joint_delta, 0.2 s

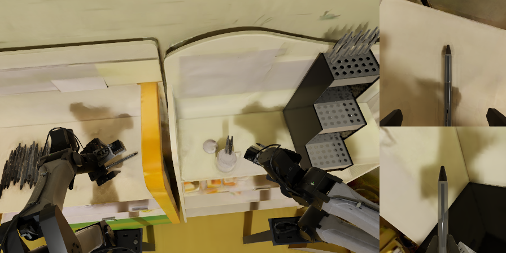R joints 43 51 32 -42 37 -32, 217 -242 108, 68 -19 -71, 63 -35 70, 9. L joints 16 76 39 -37 30 80, 257 302 53, 34 -41 -85, -89 -42 -16, 92. Camera -37 50 876, 44 -2 -90, -7 -100 -1

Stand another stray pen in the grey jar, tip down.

R553499486480565390491 L500500500500500500501
